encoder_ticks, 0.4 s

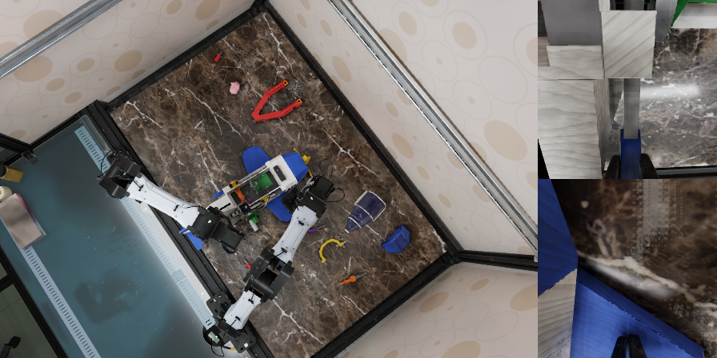R joints 21 133 103 -60 -19 8, 394 -100 25, -13 32 -94, 18 -92 -34, 3. L joints -66 112 88 -64 -1 -62, 158 -36 94, 3 -1 -100, -8 -100 1, 12. Camera 262 -157 1346, 9 12 -99, 81 -59 0
2287,3560,3218,1369,1828,2135,3,1295,3325,3053,1315,2033,1347,12

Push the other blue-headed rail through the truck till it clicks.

2302,3598,3208,1403,1827,2137,2,1317,3356,3068,1326,2011,1364,0
